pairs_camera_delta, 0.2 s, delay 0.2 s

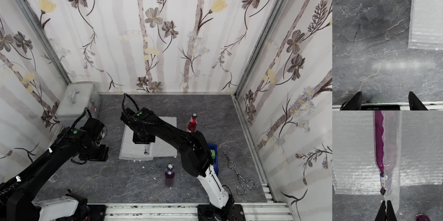R -99 155 861, 1 49 87, 100 2 -2, 3. L -312 219 797, -1 53 85, 100 4 -2, 66. Camera 883, 1 -63 -77

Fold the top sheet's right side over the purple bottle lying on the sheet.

R: position x=-32 y=+9 z=+20 rotation rx=+1.3 ry=+0.9 rz=+1.2 grip=-3 | L: position x=+0 y=+0 z=+0 grip=+1
